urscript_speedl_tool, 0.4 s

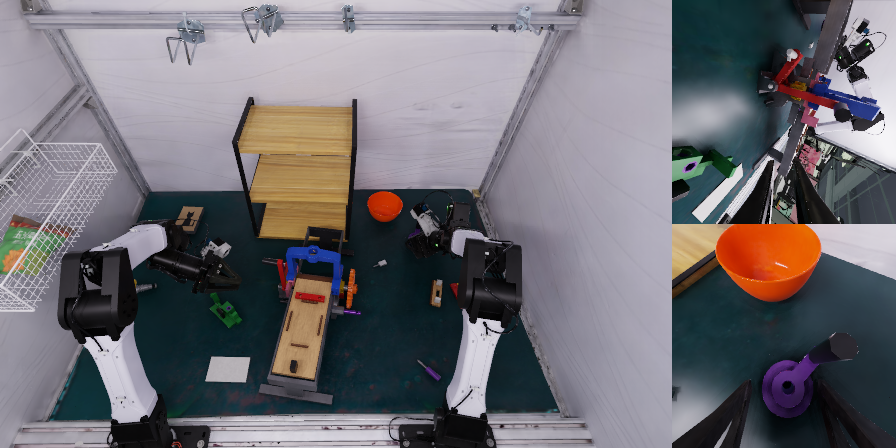R 251 849 675, -36 72 60, 85 0 52, 70. L -251 758 466, 89 45 -9, 46 -88 14, 21. Camera 873, 0 75 66, 100 0 0

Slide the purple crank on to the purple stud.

speedl(in_tool([0.000, -0.001, 0.000, 0.00, 0.00, 0.00]), a=5) # right
rq_move(58) # right
speedl(in_tool([0.000, 0.000, 0.000, 0.00, 0.00, 0.00]), a=5) # left
rq_move(196) # left
